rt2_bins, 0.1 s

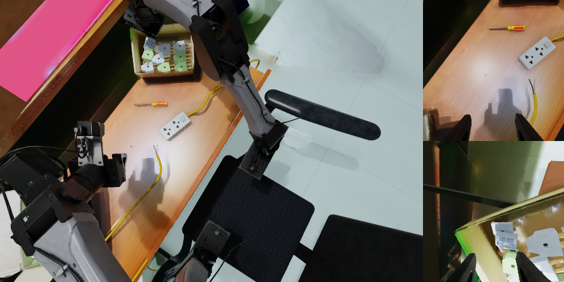R 534 -323 86, 34 -11 -93, -93 -16 -32, 47. L 334 69 172, 27 -44 -86, -84 -54 2, 52. Camera 87 -2 698, 11 -17 -98, -86 -52 0

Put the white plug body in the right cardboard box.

0 123 129 138 129 127 128 106 128 128 128 128 128 128 107
